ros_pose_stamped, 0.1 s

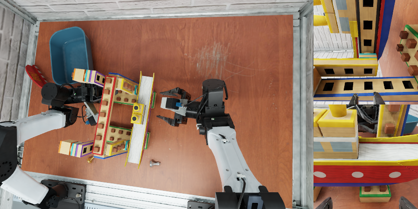R 368 -96 99, 9 96 -27, 100 -10 0, 78. L 406 81 117, 14 -99 0, 0 0 -100, 16. Camera 318 -181 696, 9 17 -98, 7 -98 -17
right_pose: {position: {x: 0.3676, y: -0.0959, z: 0.0992}, orientation: {x: -0.591, y: -0.534, z: -0.447, w: 0.407}}
right_gripper: {position: 0.0780}
left_pose: {position: {x: 0.4055, y: 0.0814, z: 0.1172}, orientation: {x: -0.051, y: 0.707, z: -0.704, w: 0.051}}
left_gripper: {position: 0.0165}

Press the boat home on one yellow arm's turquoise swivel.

right_pose: {position: {x: 0.3678, y: -0.0960, z: 0.1017}, orientation: {x: -0.586, y: -0.533, z: -0.449, w: 0.413}}
right_gripper: {position: 0.0787}
left_pose: {position: {x: 0.4067, y: 0.0813, z: 0.1132}, orientation: {x: -0.061, y: 0.706, z: -0.703, w: 0.061}}
left_gripper: {position: 0.0160}
